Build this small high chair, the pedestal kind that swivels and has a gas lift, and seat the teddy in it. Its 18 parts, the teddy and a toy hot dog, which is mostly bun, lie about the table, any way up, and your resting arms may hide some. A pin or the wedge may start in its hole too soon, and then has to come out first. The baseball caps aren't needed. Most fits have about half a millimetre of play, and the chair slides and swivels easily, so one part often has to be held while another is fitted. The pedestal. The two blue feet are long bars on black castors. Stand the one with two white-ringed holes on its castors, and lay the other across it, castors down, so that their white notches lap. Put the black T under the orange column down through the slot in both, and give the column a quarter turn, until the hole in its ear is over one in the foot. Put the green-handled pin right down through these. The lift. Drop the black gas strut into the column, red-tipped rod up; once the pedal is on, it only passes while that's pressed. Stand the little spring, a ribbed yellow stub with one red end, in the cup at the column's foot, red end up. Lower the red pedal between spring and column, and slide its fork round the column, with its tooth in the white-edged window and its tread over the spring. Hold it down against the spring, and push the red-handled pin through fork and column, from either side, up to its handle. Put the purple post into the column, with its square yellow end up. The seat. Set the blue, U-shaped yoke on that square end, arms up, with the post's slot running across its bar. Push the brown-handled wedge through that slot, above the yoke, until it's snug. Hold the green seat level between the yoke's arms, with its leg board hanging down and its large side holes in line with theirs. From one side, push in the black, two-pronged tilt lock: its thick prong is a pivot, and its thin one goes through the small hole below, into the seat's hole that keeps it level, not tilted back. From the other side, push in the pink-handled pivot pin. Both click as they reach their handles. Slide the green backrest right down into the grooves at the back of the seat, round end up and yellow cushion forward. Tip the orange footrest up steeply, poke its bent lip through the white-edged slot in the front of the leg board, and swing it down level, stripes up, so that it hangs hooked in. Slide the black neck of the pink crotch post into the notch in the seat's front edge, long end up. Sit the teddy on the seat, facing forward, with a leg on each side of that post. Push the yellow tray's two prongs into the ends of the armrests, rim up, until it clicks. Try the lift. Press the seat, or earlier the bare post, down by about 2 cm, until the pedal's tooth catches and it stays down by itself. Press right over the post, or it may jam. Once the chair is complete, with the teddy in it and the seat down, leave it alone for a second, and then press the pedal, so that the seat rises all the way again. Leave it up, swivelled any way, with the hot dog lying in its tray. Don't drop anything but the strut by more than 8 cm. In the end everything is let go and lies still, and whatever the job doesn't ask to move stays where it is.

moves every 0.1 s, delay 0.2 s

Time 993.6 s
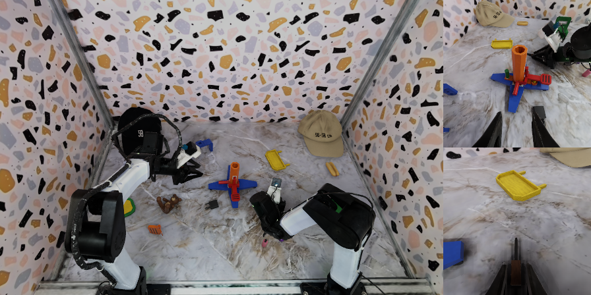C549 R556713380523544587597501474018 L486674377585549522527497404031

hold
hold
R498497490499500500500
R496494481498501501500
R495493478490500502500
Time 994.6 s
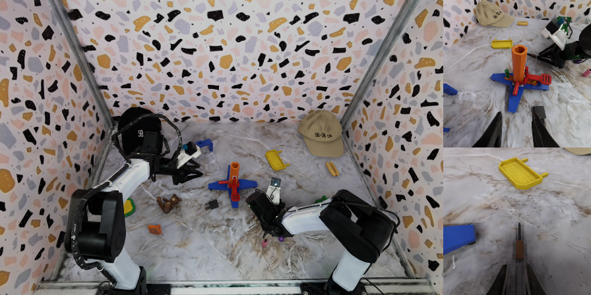C549 R554710374521559578596501474018 L486674377585549522527497404031

R515497480472503506509
R515493478472504507509
R515490475473505509505
R515488473474505510500
R514486469475506511500
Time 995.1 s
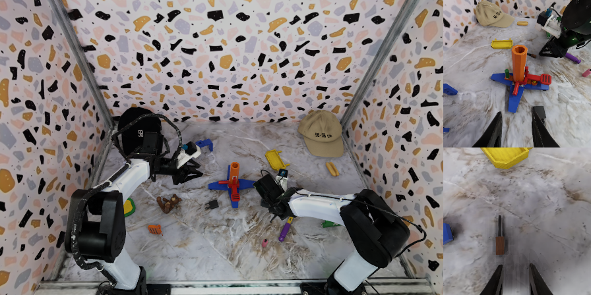C549 R560709371520582554594498467026 L486674377585549522527497404031

R513484466475507511500
R511482465476507512500
R510481465477508512500
R507485471482506510500
R505486472484506509500
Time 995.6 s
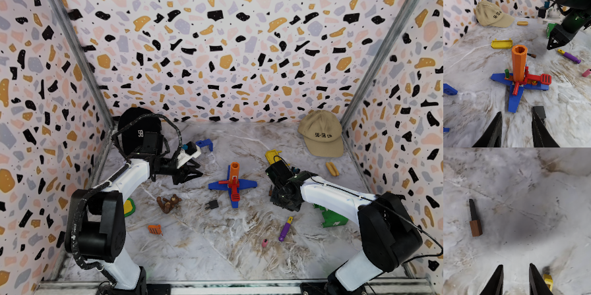C549 R565705362513595528590500457026 L486674377585549522527497404031

R503486474486505509500
R503485477487506510500
R501485484492504508500
R501490487494503506500
R501494488495502505500
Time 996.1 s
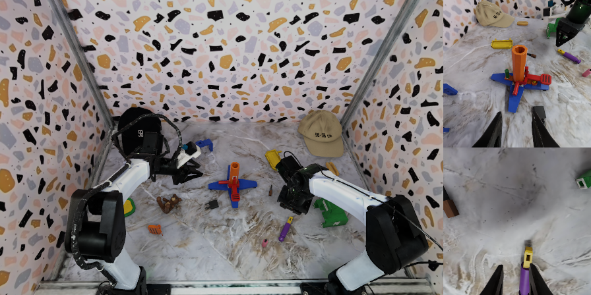C549 R568703353506599509586500450026 L486674377585549522527497404031

R502497490496503504500
R503499489496503504500
R503500488495503504500
R505502487495503503500
R504501488496502503500
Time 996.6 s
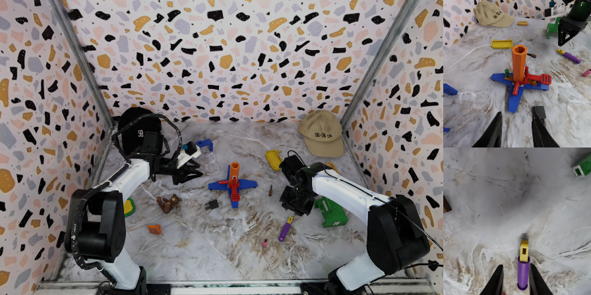C549 R568703352503600506585501447026 L486674377585549522527497404031

R503500489497501502500
R501498491497501502500
R500496493
R501496493
R501496494
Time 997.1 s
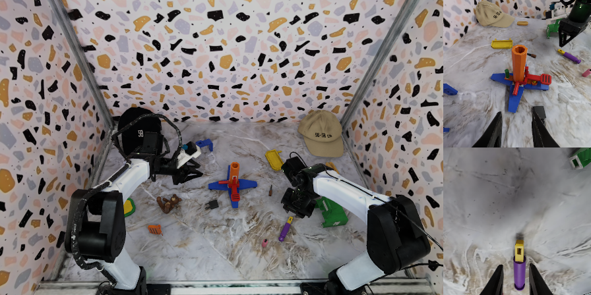C549 R569704350502600503584500446026 L486674377585549522527497404032

R501496494
R500497496
R500499497
hold
hold
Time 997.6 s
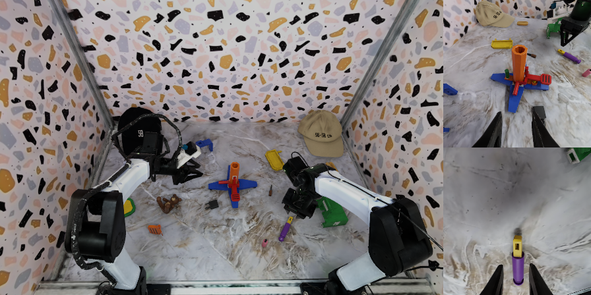C549 R569703349500600502584501445026 L486674377585549522527497404032

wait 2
R500510501501499500500
R500518502
R500518504
R498517508
R498518509
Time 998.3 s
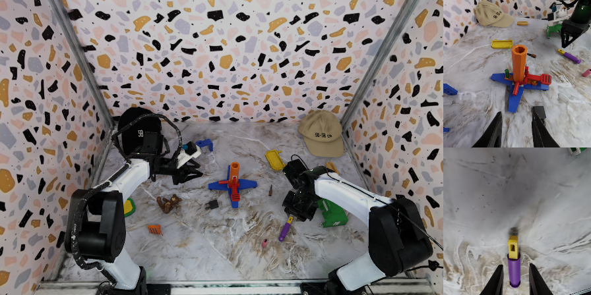C549 R570707347500600501583500445026 L486674377585549522527497404032

R498520507
R499519506
R498514507
R499513506
R499513505
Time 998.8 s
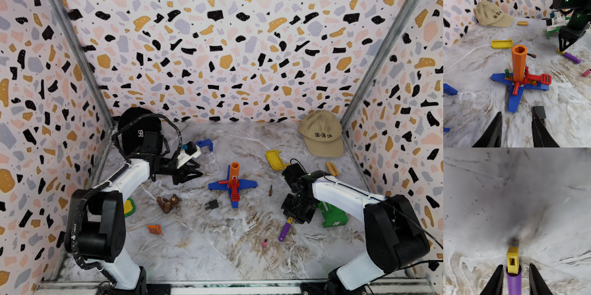C549 R570711348500600502583501445026 L486674377585549522527497404032

R499515504
R499515504
R499512504
R499509504
R499507504
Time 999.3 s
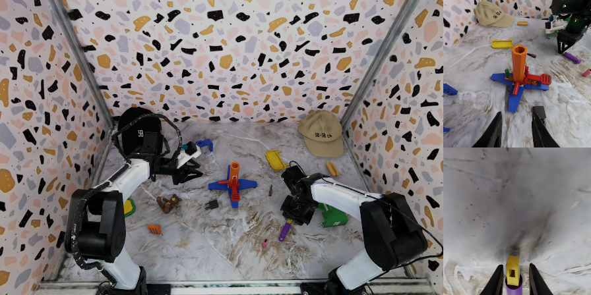C549 R570714348500600502583501445026 L486674377585549522527497404032

R499506504
R499506503
R500505502
R500503502
hold
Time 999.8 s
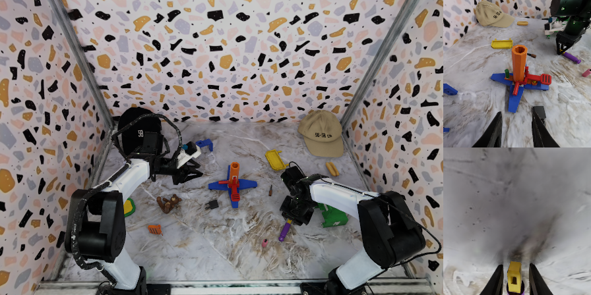C549 R570716349500600502584501445026 L486674377585549522527497404032

hold
hold
hold
R501500500499501499473
R500500500499501499473
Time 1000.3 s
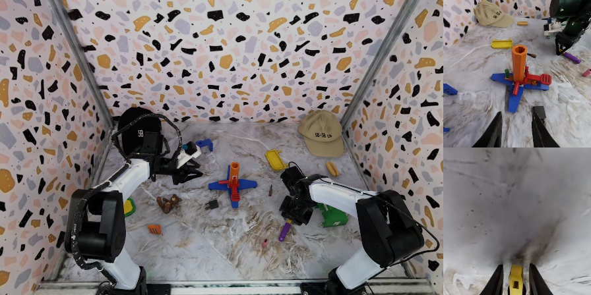C549 R569716349500600503584502446026 L486674377585549522527497404032

R500500500500501500488
R500500500500501500488
R500500500500500500488
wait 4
R500486500
R501473500499500499490
R496453511504498499490
R492437523509496500490
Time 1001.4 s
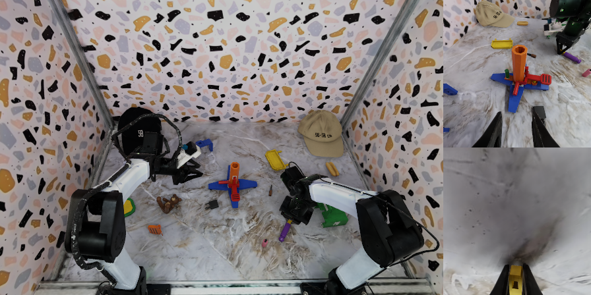C549 R570715348501600501584500446013 L486674377585549522527497404032

R489429531516492499490
R489428533519489498490
R487437531521486496490
R486444531522485495490
R484449532524485494490
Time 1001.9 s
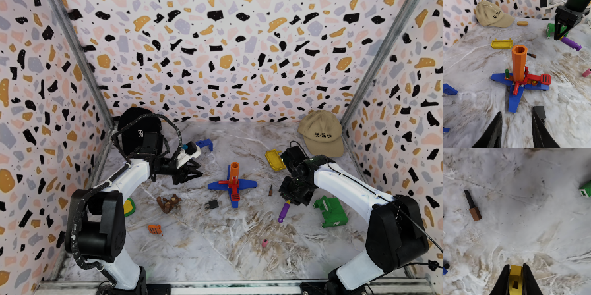C549 R565693362500598519587509452013 L486674377585549522527497404032

R483450535526485494490
R480450537528485494490
R478448540530486495490
R474447542532486496490
R472445542533487496490
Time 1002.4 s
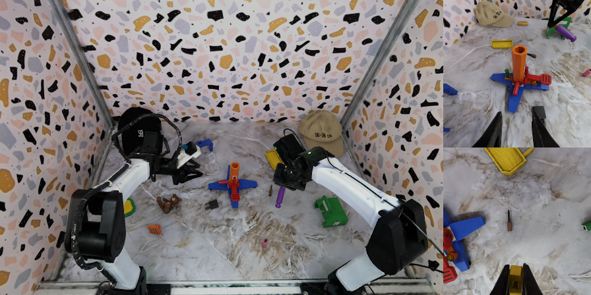C549 R559681373503592540596509472013 L486674377585549522527497404032

R470444541534488496490
R468442541535489496490
R466440539536490497490
R465439537536491497490
R464439534536493497490
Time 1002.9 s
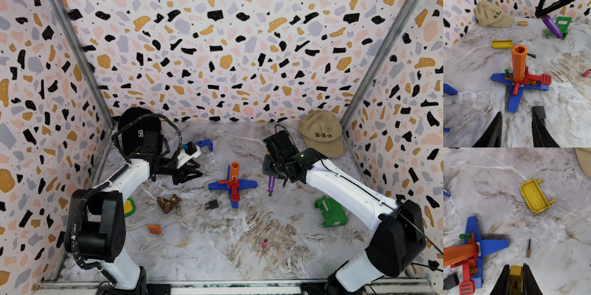C549 R548670384501575566599506492013 L486674377585549522527497404032

R464441531536495498490
R463443526536497498490
R464444521536498499490
R466448513536500499490
R468451508535502500490
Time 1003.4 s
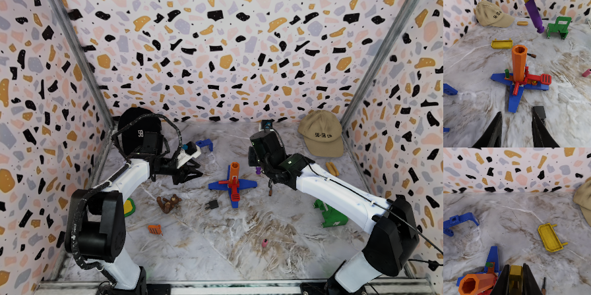C549 R534656393497549587600499504013 L486674377585549522527497404032

R470456499535504502490
R473458494534505504490
R483462493528506506490
R491469494522505508490
R496475494517504510490
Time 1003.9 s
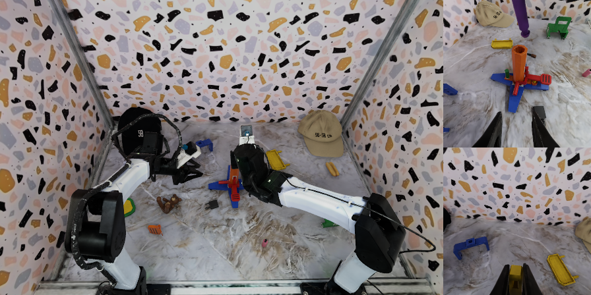C549 R520651393497519598599490505013 L486674377585549522527497404032

R498482493514503510490
R497487493512502509490
R495488493510501508490
R495487493509501508490
R495486493509501508490
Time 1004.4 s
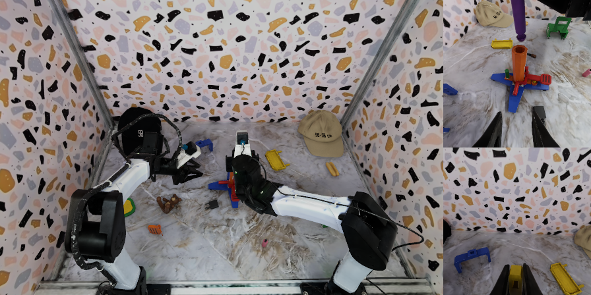C549 R519651391499508600600493501013 L486674377585549522527497404032

R496488493509500508490
R496490493508500508490
R498488494507500507490
R498485495506500507490
R499484496506500506490
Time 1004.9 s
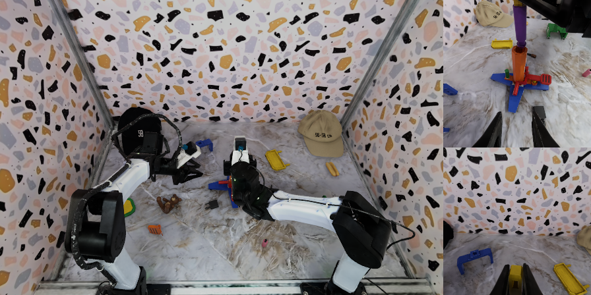C549 R518653390499504600600494501013 L486674377585549522527497404032

R499485496505500506490
R499485496505500505490
R499487496504500505490
R499488497504499505490
R500490498503500504490
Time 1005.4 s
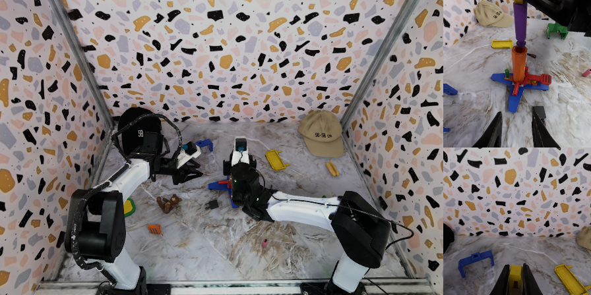C549 R517651389500502600600497500013 L486674377585549522527497404032

R501492499502500503490
R500494499
R500495499
R500496500
R500496500
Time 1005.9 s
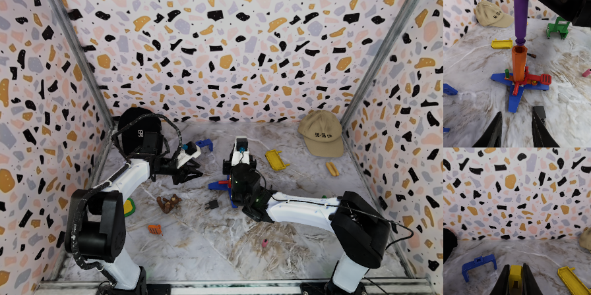C549 R517649389500499600600500500013 L486674377585549522527497404032

R501497500
R500497500
R500497500
R500497500
R500497500
R500497500
R501497500
R500497500
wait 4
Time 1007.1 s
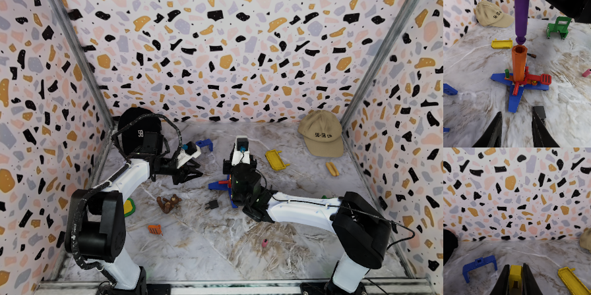C549 R517649389500499600600500500013 L486674377585549522527497404032

R501502501
R501505502501500500490
R501508502
R500511501
R499515501
R499520501
R499522501
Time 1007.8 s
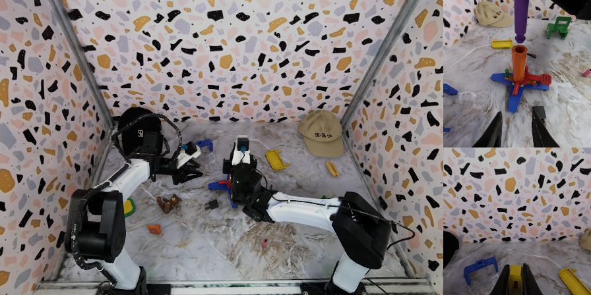C549 R518647389500497600600502500013 L486674377585549522527497404032

R499525501499499497490
R499528502498499497490
R499528502498500496490
R498525502498500496490
R498522501498500497490
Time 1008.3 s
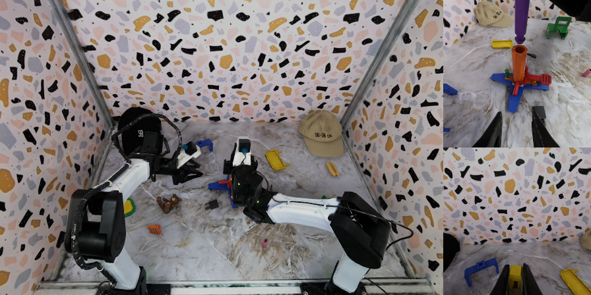C549 R518649389500496600600503501013 L486674377585549522527497404032

R499521501498500497490
R499521501498500497490
R499519501498500497490
R499511501
R500502500
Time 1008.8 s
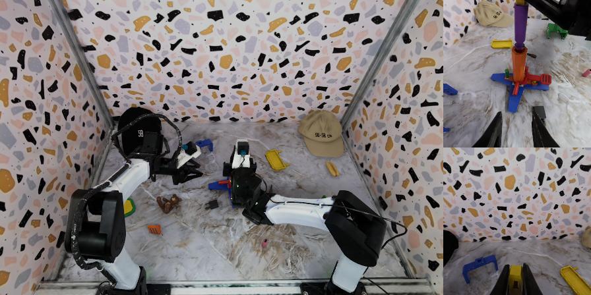C549 R517654389500498600600500500013 L486674377585549522527497404032

R500499500
hold
hold
hold
hold
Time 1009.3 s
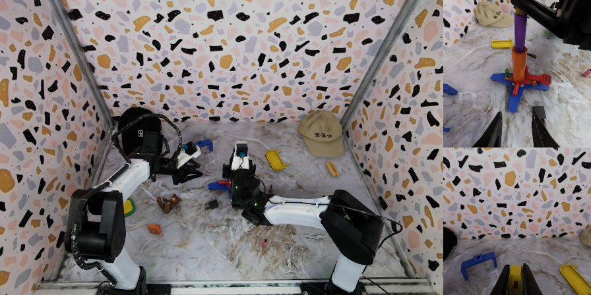C549 R517654389500498600600501500013 L486674377585549522527497404032

R500505500
R499509500500499499490
R499514500
R499518500
R498518500
R497515499
R497512499
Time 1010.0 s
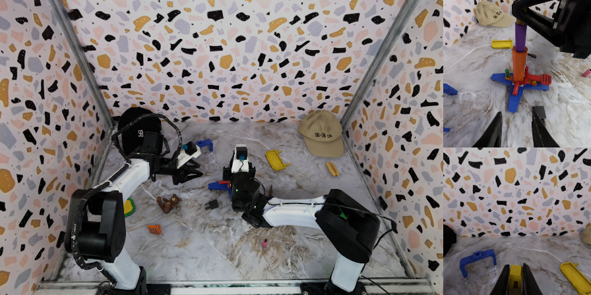C549 R517659389499498600600500501013 L486674377585549522527497404032

R498510499
R499509500
R499510500
R499510500
R499507500
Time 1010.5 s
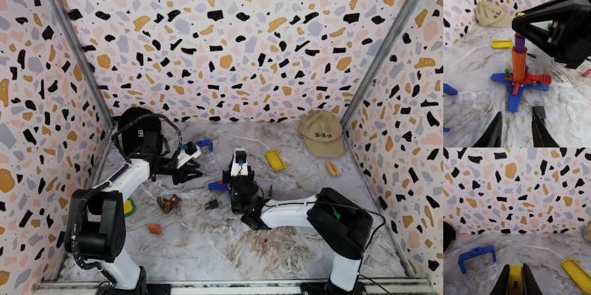C549 R517663389499498600600500501013 L486674377585549522527497404032

R499504499
R499502499
hold
hold
R499502500
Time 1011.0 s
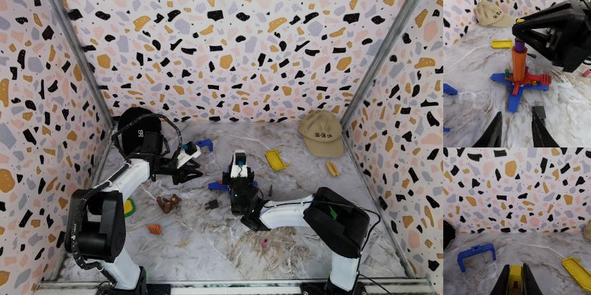C549 R517664389499498600600500501013 L486674377585549522527497404032

R499502500
hold
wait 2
R500501500499499500514
R499501500499499500512
R500501500499499500510
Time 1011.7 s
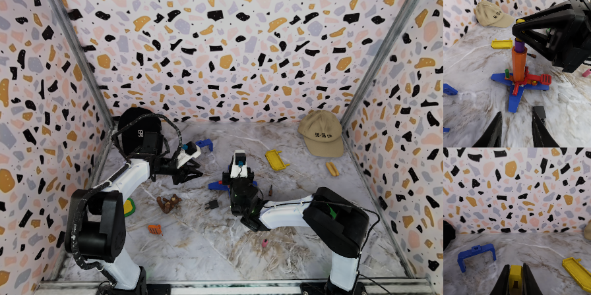C549 R517664389499497600600500501014 L486674377585549522527497404032

hold
hold
hold
R501502489 L507493508499503504496
R502502479499500499500 L514485515499505508500
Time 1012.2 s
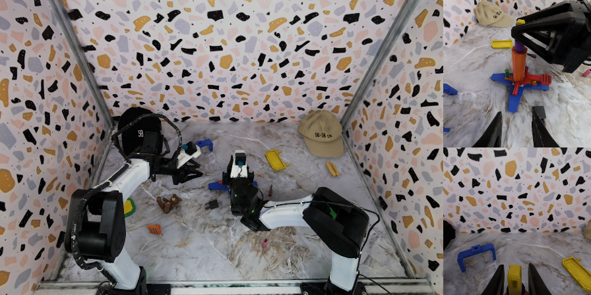C549 R517665389499498600600500501024 L486674377585549522527497404032

R500489470496496497500 L523474522499509512500
R499469467494492497500 L530472519497511515500
R511451482490489497500 L534476508494513518500
R521450496485487495500 L535482497491514520500
R528466502481487492500 L532497484490513518500
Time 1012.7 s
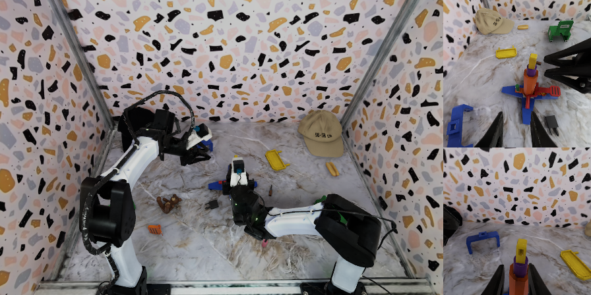C549 R517658378488505599599496512024 L499657390581557515514506401029

R531478502478489491500 L528508477490511516500
R525491495479489492500 L519517476489508514500
R526496488479490493505 L509516484492505510500
R529495483481492495505 L500514491494502507500
R531490482483494497500 L496512493495501505500
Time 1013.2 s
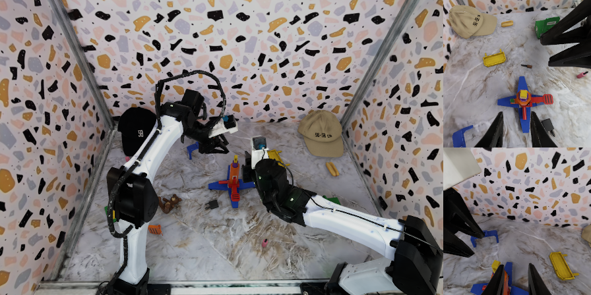C549 R528649379480526594597494523026 L511654385573568503501503400029

R525487485487495500500 L496509497497500503500
R520486487491497501500 L498508498498500503500
R517489488493498501500 L498508499
R516487489495499501500 L498507499
R516482491497500502500 L499506499
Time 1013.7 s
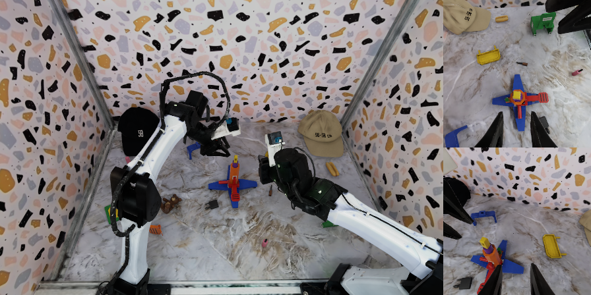C549 R538648374477543587596496528029 L510655384571570501500501400029

R514479493 L500505499
R512479495500501503500 L500502500
R511481496
R510480497501501503500
R510480496501501503500
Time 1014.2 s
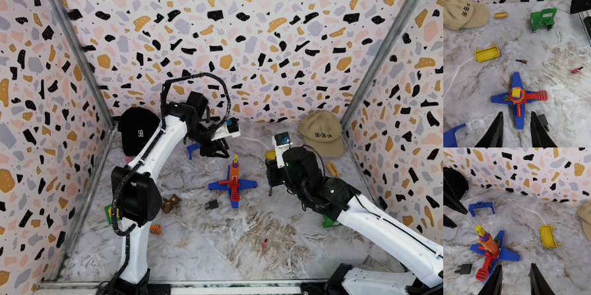C549 R543648371477548584596496528029 L510657383570571500500500400029

R509478497502501503500
R507479498503501503500
R505480500503501503500
R504482500503501503500
R503481501504501504500
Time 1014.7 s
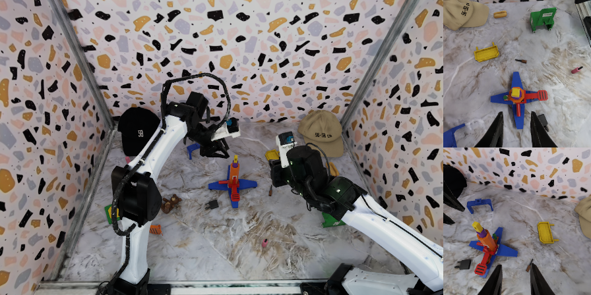C549 R545647369478551583596497528029 L510657383570571500500499400029

R503481501504501504500
R502481501504501504500
R502482501504500503500
R501488501503500502500
R501495501
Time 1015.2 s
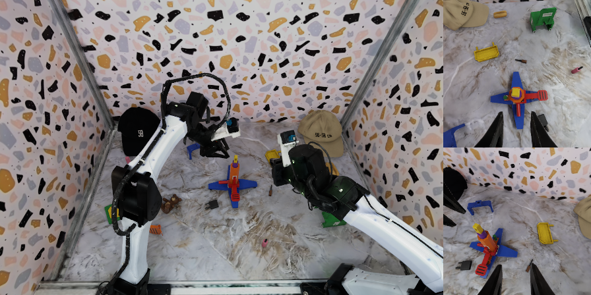C549 R545643369477548585596499527029 L510657383570571500500499400029

hold
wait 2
L507506501501504499500
L513511501501506499500
L512511502501506499500
L514510500501506498500
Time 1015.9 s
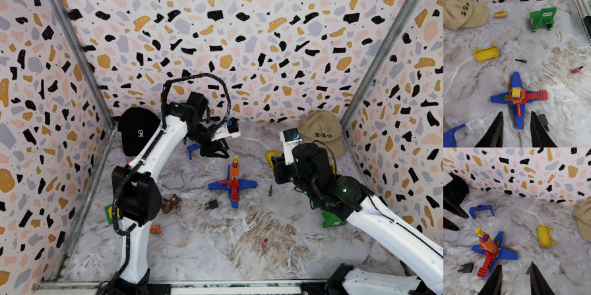C549 R546642369477547585596499527029 L510659384570572499499499400029

L514506500502505498500
L513503500502505497500
L513503501502504497500
L510502501502503497500
L510501500501502497500
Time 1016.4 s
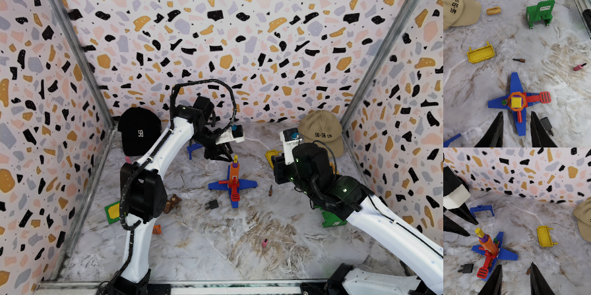C549 R546642370477547585596499527029 L514664384569572495493499400029

L510502499501502497500
L511505498500502498500
L510506498
L508506498
L505506498
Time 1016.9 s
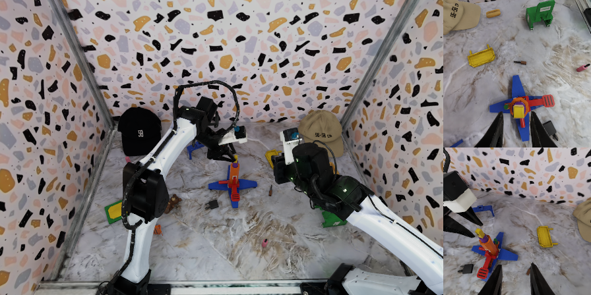C549 R546642370477547585596499527029 L517664384570572495491502400029

L503505499
L503504498
L503504498
L503504498
L502502498
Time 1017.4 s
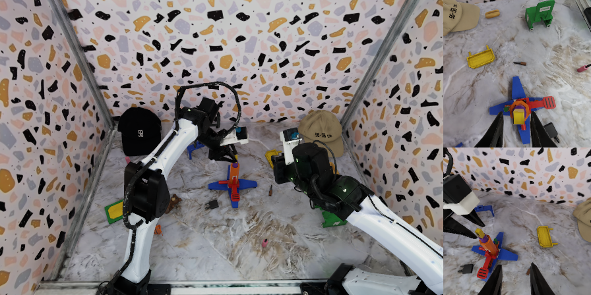C549 R545642370477547585596499527029 L517665384570572495491501400029

L502500499
hold
hold
hold
hold
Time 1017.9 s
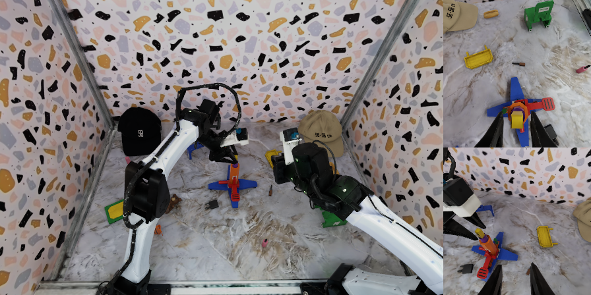C549 R545642370477547585596499527029 L518666384570571493491500400029

L500499500500500500472
L500499500500500500472
L500499500500500500490
L500499501501500500489
L500499501501500500489
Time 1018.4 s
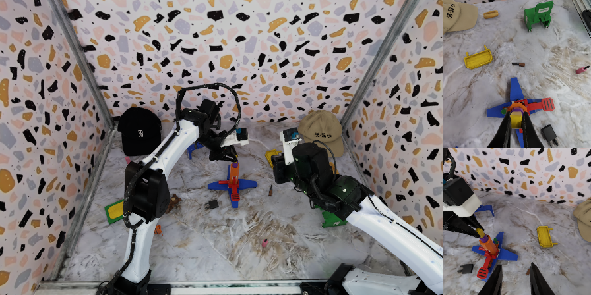C549 R545642370477547585596499527029 L518666384570571493491500400012

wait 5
L499505501500500501490
L497511501499500503490
L497516501499501504490
L496521501498501505490
L495526501498501507490
L494531502497501508490
L493537502496500509490
L491542502496500510490
L490547501495500511490
L489552501495500512490
L488556501494499513490
L487558500494499514490
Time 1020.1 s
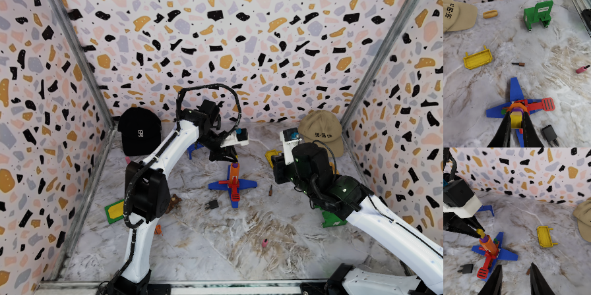C549 R545642370477547585596499527029 L518667384570571493490499400012

L488555499494499514490
L487552499494499513490
L487549499494499513490
L487548499494499513490
L489543498494499512490
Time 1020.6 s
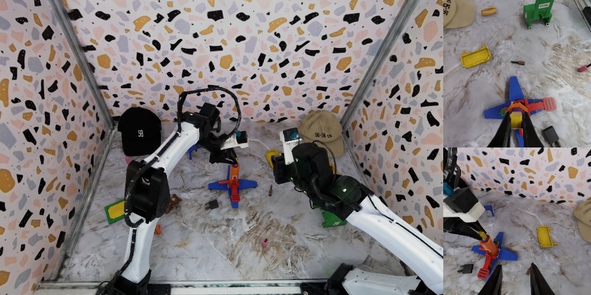C549 R545642370477547585596499527029 L518670384570571492490499401012

L490540499495499511490
L491535499495500510490
L492532499496500509490
L493528499496500508490
L494524499497500507490
L495521499497500506490
L496517499498500505490
L497513499499501504490
L498509499499501503490
L499505499500501501490
L500502499
L500499499501501500490
L501496499501501499490
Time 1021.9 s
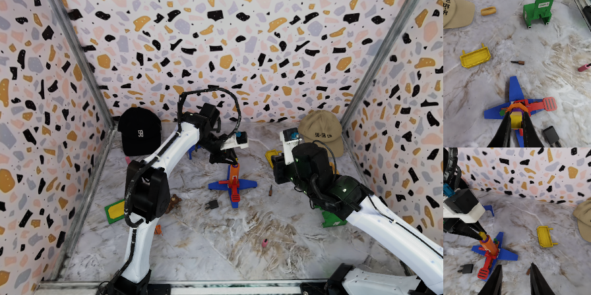C549 R545642370477547585596499527029 L518670384570571492490499401012

L501497499
L501497499
L501498499
hold
hold
